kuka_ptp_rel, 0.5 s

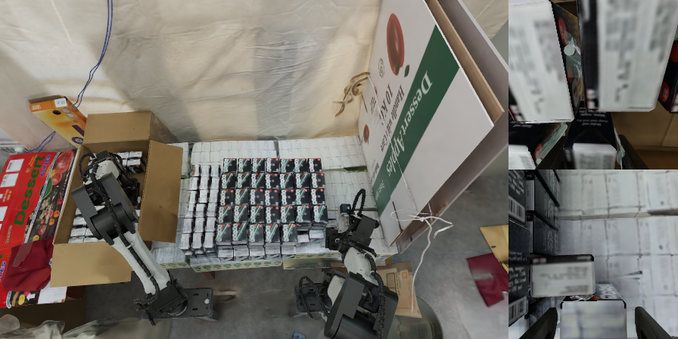R joints -28 62 10 -9 -12 -22, 199 -299 -6, 50 -4 -86, -7 -100 1, 67. L joints 29 127 87 -51 0 -62, 350 426 -16, -2 -1 -100, 100 2 -2, 43. Camera -81 3 967, 49 -2 -87, -4 -100 0

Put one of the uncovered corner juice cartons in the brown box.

R: PTP_REL {A1 0.03, A2 0.18, A3 0.08, A4 0.18, A5 0.02, A6 0.13}
R: GRIP(60.0)
L: PTP_REL {A1 -0.03, A2 -1.30, A3 -0.52, A4 -0.70, A5 0.00, A6 0.01}
L: GRIP(41.5)
